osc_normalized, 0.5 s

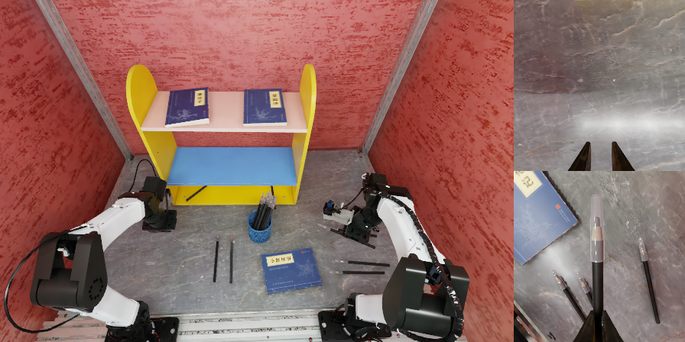R 229 -318 135, 11 19 -98, 88 -48 1, 7. L 309 283 74, 23 0 -97, 0 -100 0, 19. Camera -125 -22 855, 66 -2 -75, -3 -100 0

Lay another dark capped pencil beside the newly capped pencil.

[-0.195, 0.329, 0.108, -0.011, 0.008, -0.206, 1.00, 0.000, 0.000, 0.000, 0.000, 0.000, 0.000, 0.58]
